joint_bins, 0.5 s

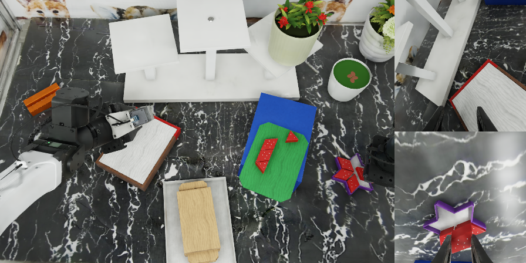R joints -15 92 60 -56 -1 92, 268 -370 55, 3 0 -100, -96 29 -3, 25. L joints -12 86 43 3 24 58, 372 163 108, 61 -52 -59, -79 -34 -51, 39. Camera -17 6 836, 44 1 -90, 2 -100 -1

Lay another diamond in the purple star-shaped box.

128 129 127 129 129 129 49 128 128 128 128 128 128 111
